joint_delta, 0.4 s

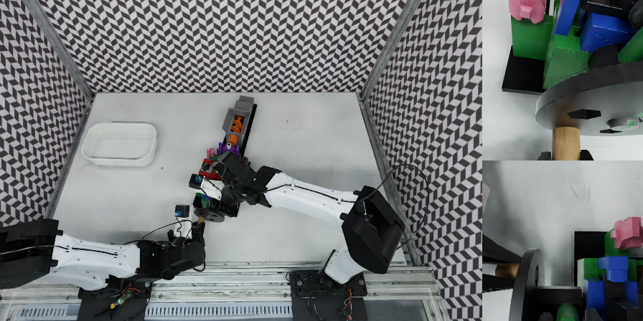R joints 53 90 61 -28 -13 -22, 207 32 111, 13 56 -82, 98 -21 1, 19. L joints -81 73 17 5 -47 -58, 158 77 49, 77 -33 -54, -22 -94 25, 17. Camera -119 -39 880, 52 -1 -85, -1 -100 1

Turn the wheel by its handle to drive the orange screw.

R489463516445488489499 L500500500500500500483
